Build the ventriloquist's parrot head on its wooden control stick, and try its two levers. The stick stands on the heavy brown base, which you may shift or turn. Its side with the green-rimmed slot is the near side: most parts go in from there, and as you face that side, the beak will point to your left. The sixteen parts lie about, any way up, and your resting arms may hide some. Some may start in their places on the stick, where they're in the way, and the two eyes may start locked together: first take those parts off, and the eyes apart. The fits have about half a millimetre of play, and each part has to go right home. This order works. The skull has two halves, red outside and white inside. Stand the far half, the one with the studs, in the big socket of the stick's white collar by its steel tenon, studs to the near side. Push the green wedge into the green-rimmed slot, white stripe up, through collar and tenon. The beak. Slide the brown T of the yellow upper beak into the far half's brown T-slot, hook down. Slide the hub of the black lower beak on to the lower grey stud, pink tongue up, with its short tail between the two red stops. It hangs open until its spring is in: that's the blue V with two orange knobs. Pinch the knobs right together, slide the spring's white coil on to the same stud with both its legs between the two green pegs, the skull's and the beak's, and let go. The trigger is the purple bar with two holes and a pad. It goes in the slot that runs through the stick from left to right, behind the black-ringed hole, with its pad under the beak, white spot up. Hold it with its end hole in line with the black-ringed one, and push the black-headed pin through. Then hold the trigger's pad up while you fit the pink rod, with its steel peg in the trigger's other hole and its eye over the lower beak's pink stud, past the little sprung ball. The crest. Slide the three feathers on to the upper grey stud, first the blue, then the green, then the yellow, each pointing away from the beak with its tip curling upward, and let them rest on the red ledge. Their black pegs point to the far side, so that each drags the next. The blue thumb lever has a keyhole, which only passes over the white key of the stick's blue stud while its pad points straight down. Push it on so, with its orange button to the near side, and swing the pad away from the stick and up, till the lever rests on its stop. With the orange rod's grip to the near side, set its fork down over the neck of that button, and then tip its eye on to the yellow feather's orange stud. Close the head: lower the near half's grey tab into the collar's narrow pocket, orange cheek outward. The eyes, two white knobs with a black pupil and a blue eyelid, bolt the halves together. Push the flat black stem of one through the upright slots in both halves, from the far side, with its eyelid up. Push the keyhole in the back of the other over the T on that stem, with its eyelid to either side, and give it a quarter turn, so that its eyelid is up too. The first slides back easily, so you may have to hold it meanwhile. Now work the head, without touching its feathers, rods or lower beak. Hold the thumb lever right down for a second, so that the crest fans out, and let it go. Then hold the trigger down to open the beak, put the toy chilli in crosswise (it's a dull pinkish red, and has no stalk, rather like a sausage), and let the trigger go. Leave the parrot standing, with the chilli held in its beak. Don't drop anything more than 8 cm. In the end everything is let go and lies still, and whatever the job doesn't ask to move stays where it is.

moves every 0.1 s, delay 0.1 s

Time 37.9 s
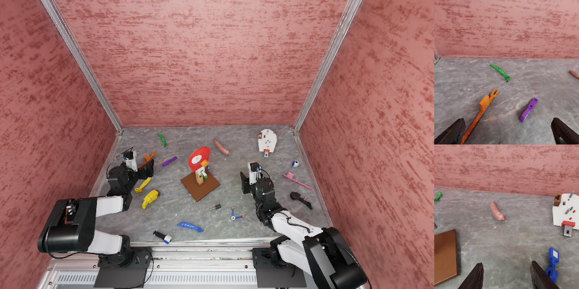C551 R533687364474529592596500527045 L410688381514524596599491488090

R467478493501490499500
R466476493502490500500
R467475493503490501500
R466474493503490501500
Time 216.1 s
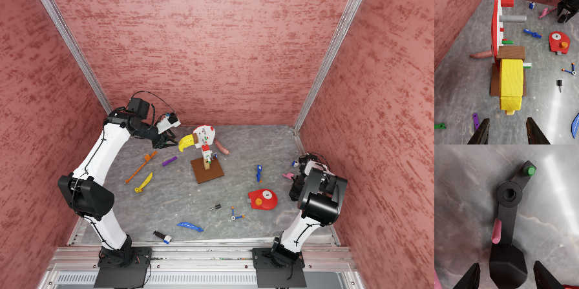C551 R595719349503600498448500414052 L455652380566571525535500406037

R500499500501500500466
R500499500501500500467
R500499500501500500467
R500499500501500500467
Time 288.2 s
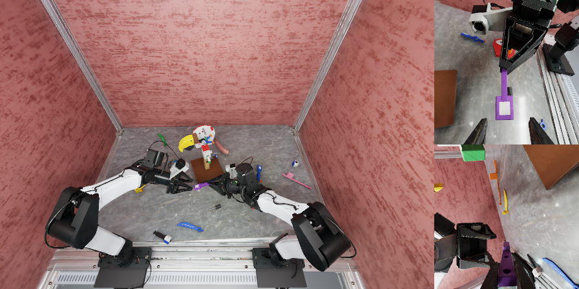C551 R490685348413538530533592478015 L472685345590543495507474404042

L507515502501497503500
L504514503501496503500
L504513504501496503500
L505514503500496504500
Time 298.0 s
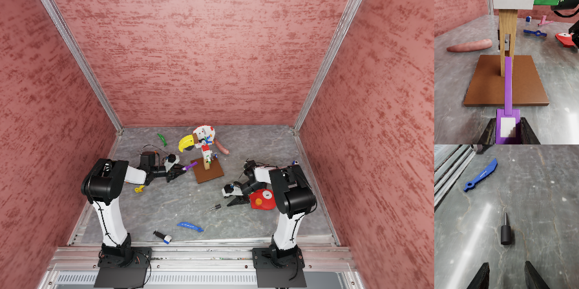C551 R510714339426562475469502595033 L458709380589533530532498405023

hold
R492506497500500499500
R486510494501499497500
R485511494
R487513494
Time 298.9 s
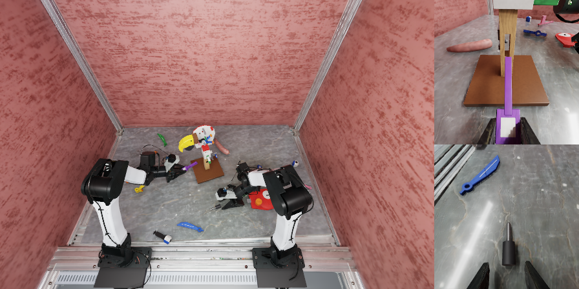C551 R504718336428565474467502594033 L458709380589533530532498405023

R495509500
R494509498
R493510497
R494509497
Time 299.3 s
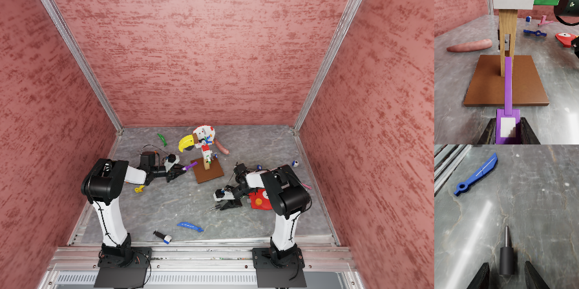C551 R502720336428565474468502595033 L458709380589533530532498405023

R497507499
R499505500
R500504500
R500503499
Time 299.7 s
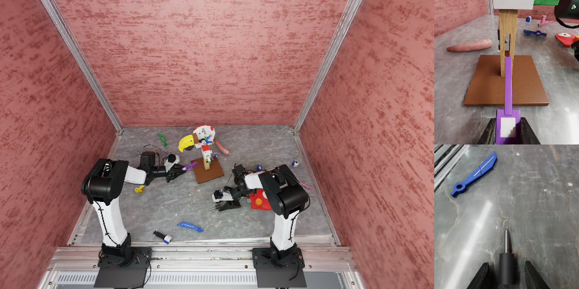C551 R501721336429565474468502595033 L458709380589533530532498405023

R500503498
R501503498
R500503498
R501503498
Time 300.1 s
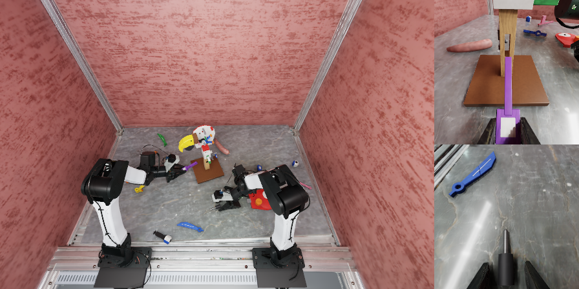C551 R500721336428565475468501595033 L458709380589533530532498405023

R501503498
R502502498500500498467
R502502498500500498467
R503502497499500497486
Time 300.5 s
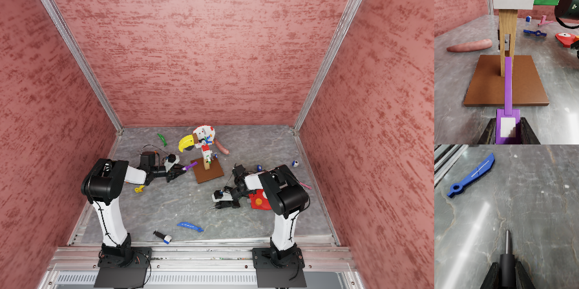C551 R500721336427564476468500595015 L458709380589533530532498405023

R503502497499500497487
R503502497499500497487
R503502497
R502502497
R502502497
R502502497
R502502497
R502502497
R502501497
R502502497
R503490499498502499490 L510500504
R503479501497504500490 L519500507
R499471509497508504490 L518500507
R493464519499512510490 L510503508
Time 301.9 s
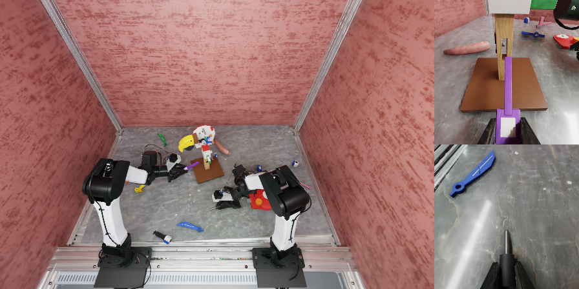C551 R501720335429566476470503595015 L461708380590533528530499405023

R487463530503515516490 L500505507499496501490
R484463537505517520490 L497506508499495501490
R484464540504520522490 L497505508500496501490
R484463541503521522490 L497505507500496501490
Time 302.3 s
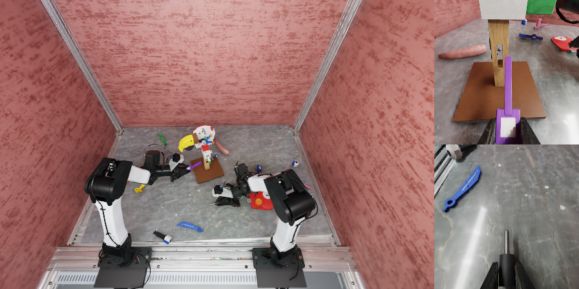C551 R500716339423562485485505599015 L464708380591532527529498404023

R486461539502521522490 L498505505500497501490
R487459539501522521490 L498502504
R488458537500522521490 L499501503
R488458535500522521490
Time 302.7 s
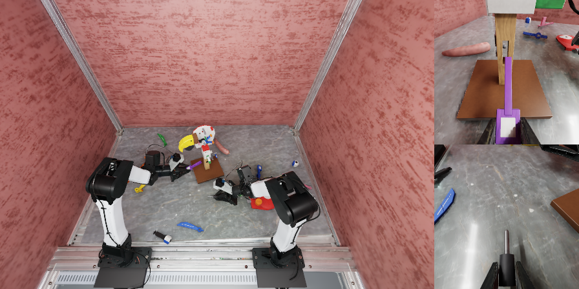C551 R498715345417555499505509600015 L463709381590533529532498405023

R490460532501519518490
R492462530503517516490
R493464529504515514490
R494466526504513513490
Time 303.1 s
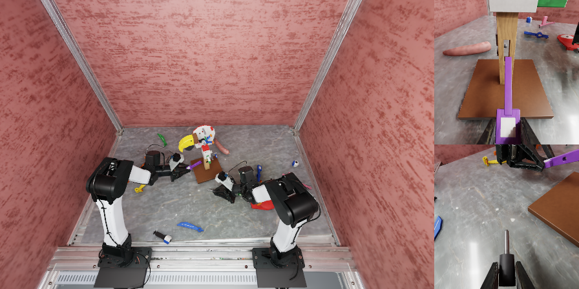C551 R497712350413547514525519595015 L463709382589533530532499405023

R494468523504512512490
R494470521504512512490
R494471520503512512490
R494472520503512512490
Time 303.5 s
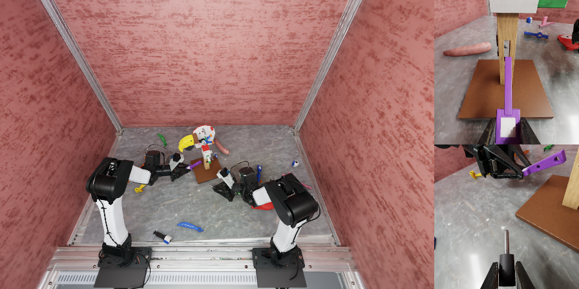C551 R497710354413543525539527588015 L463709382589533530532499405023

R495472521503512511490
R496475520503511511490
R496476519502511511490
R496477519502512511490
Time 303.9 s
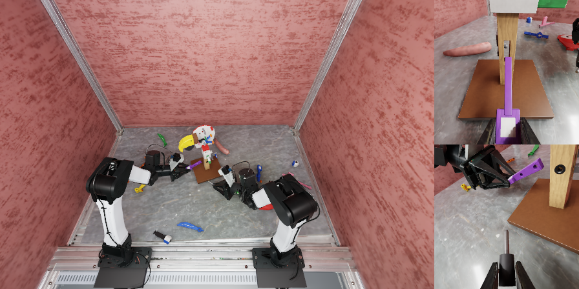C551 R497708357415541534549535580015 L463709382589533530532499405023

R496478518502512510490
R496479518502512510490
R496479518502512510490
R497479518501512510490
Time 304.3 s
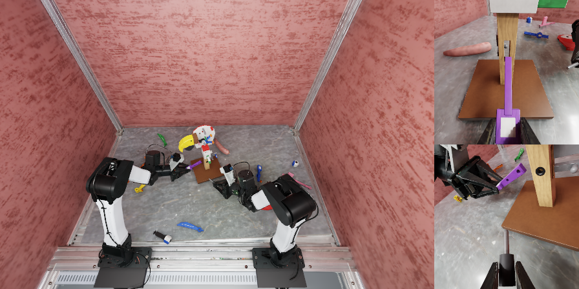C551 R497708359419540542557542570015 L463709382589533530532499405023

R497479518502512510490
R497478519502512510490
R497479519502512510490
R497479519502512510490
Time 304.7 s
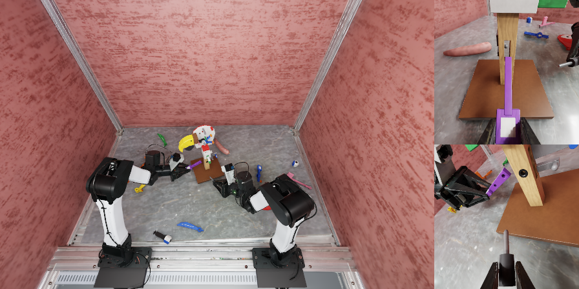C551 R497708361422540549563548561015 L463709382589533530532499405023

R497479519502513510490
R496478518503512510490
R496478518503512510490
R496477519503512510490
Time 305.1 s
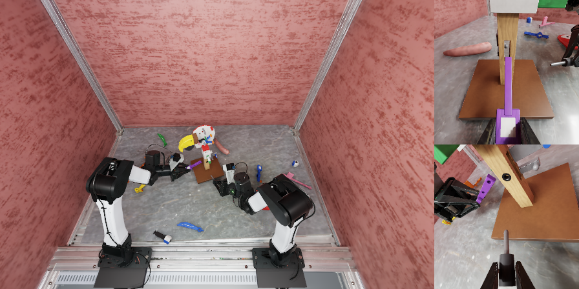C551 R497709363428541555568554549015 L463709382589533530532499405023

R495477521501515511490
R494477523499518512490
R488474524499516514490
R484472525499513515490
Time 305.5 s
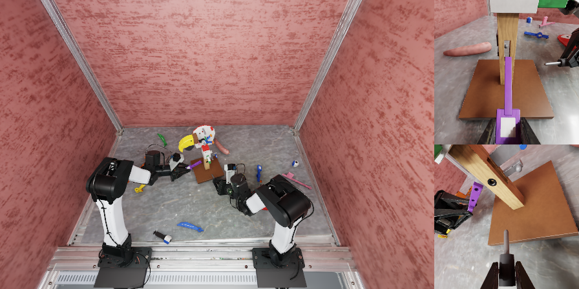C551 R497710364434543562572560535015 L463709382589533530532499405023

R485473522501508513490
R487474521503505511490
R489476520504503509490
R488476521506502508490
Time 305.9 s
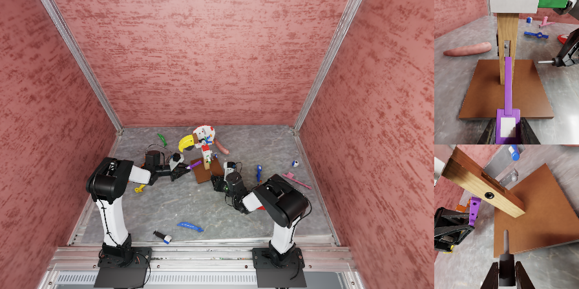C551 R494708368438542567570568522015 L463709382589533530532499405023

R487475521506501508490
R487474520507501508490
R487474520507501507490
R489474518508500507490
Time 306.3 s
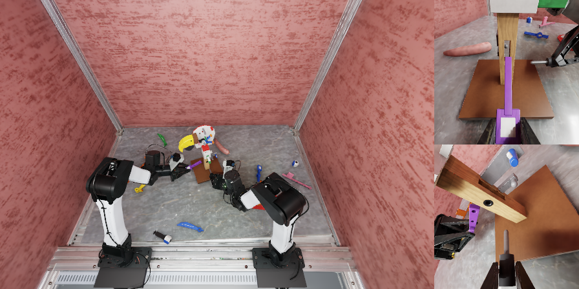C551 R492708370439542567569570519015 L463709382589533530532499405023

R490475515508500506490
R491476513508499506490
R492476512508499506490
R491476512508499505490
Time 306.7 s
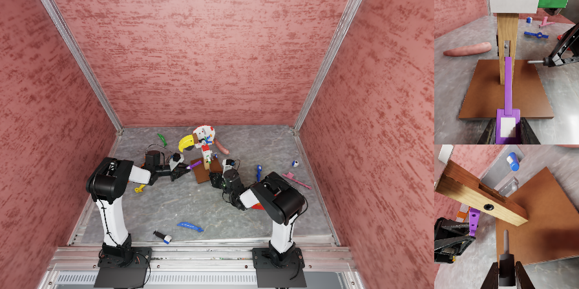C551 R492708371439542568569571518014 L463709382589533530532499405023

R491475512508499505490
R492477511508499505490
R495482508507499504490
R497489504505499503490
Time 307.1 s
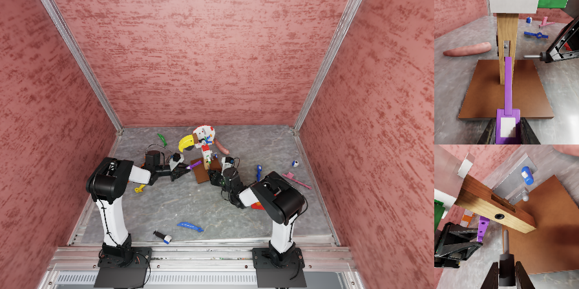C551 R490704374438537569566572521014 L463709382589533530532499405023

R499494502503499501490
R499497501
hold
hold
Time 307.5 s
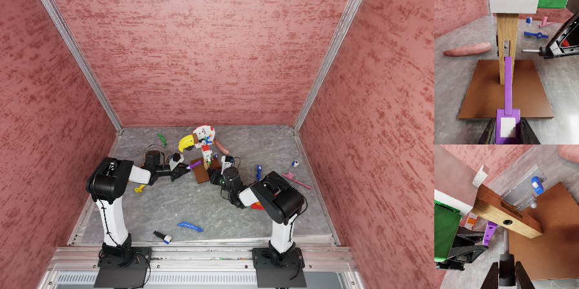C551 R489702374437534570565572523014 L463709382589533530532499405023

hold
hold
hold
R502501502498499500490
R503502505497497499490
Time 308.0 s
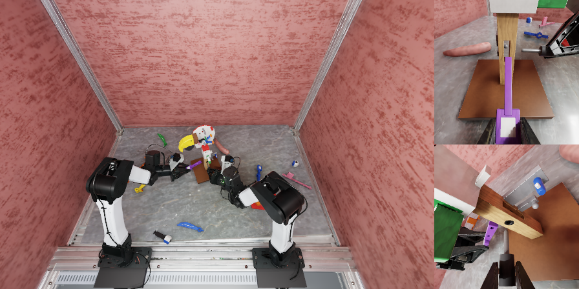C551 R489701374437533570565572524014 L463709382589533530532499405023

R504503507496496498490
R504505506496497498490
R502507503496498498490
R501509499497499498490
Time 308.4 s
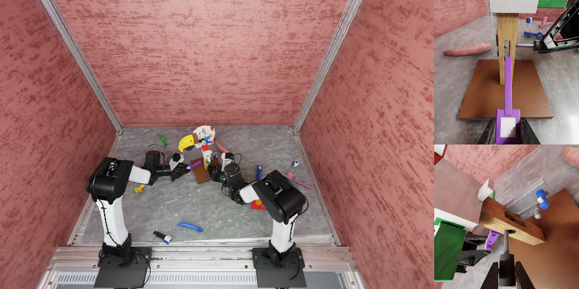C551 R489700377435533568564572526014 L463709382589533530532499405023

R502509499497500498490
R503509499497500498490
R503507499497500498490
R503507499497500498490
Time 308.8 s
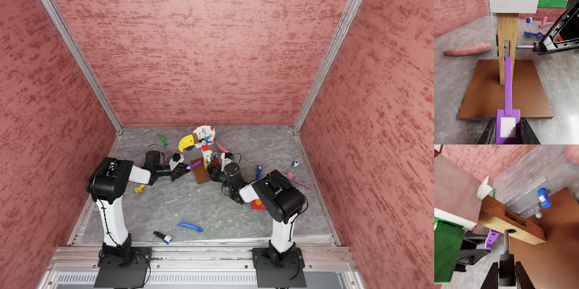C551 R489700377434534567564572526014 L463709382589533530532499405023

R503507499497500498490
R503505500
R502503500
hold
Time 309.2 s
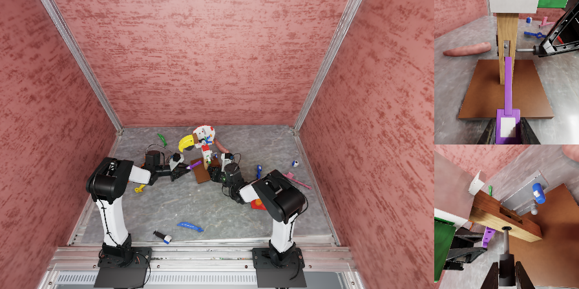C551 R490702377435536566565572525014 L463709382589533530532499405023

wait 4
R498498499
R497497499502500500490
R497497499
R497497499
R499497501
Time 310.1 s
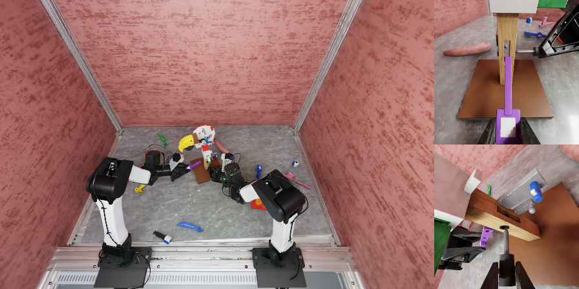C551 R490702377435537566566571524014 L463709382589533530532499405023

R500497503
R500496503
R499496502
R499498501
R500499501
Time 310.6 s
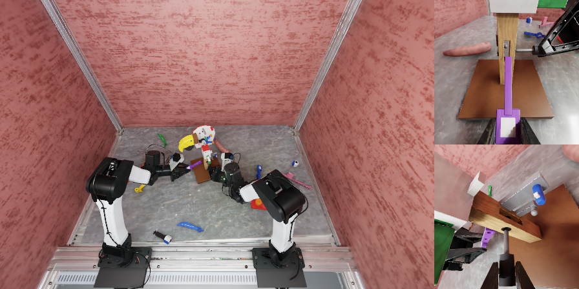C551 R489702377435536566565571525014 L463709382589533530532499405023

R500499501
R499500500
hold
R499499500
hold
R499499500
R499499501
R499498501
R499498501
R500499501
R500499501
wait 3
R499499498
R499499496
R500500497499501500490
R502500500
R502500501
R502500501
hold
R501501501
hold
R502501501
R502501501
R501501501
hold
R502501501
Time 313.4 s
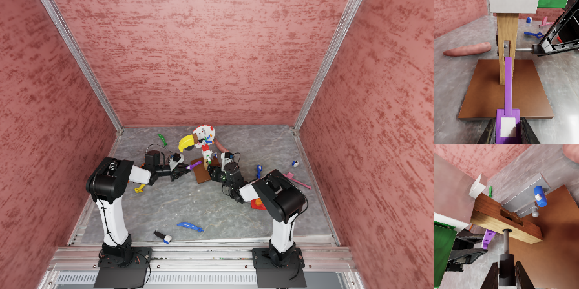C551 R489701377435536566565572525014 L463709382589533530532499405023

R502501501
R501501500
R500501500
R500500500
R500500501
R500499501
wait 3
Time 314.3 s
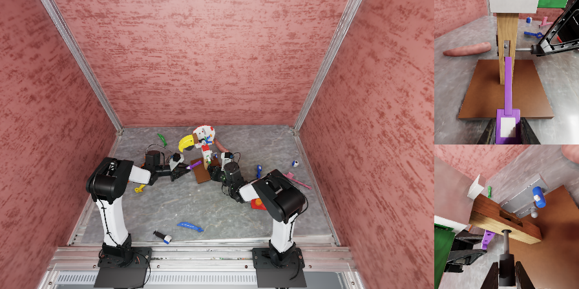C551 R489702378435537567565572524014 L463709382589533530532499405023

hold
L502502500502499498490
L504504501503497496490
L505504501504497495490
L506503500503497497490
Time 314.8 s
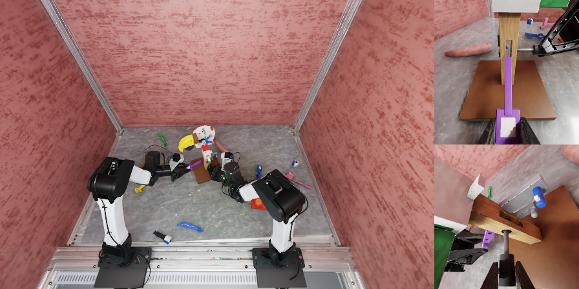C551 R489702378435537567566571524014 L463710382590531531533499406023

L507498503504498498490
L508495503503498499490
L508498503
L506500503
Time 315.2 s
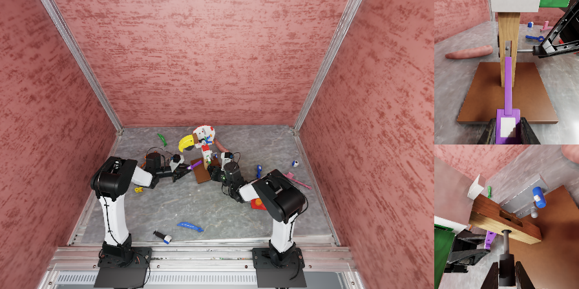C551 R489702378435537567566571524014 L464710382590528532534500406023

L504500503
L503500503
L502499503
L502500503
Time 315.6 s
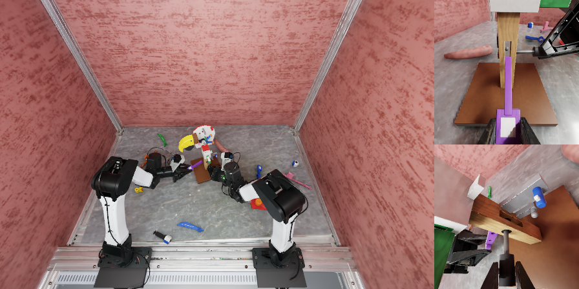C551 R489702378435537567566571524014 L465710382590528532534499406023

L503500503
L502500502
hold
hold
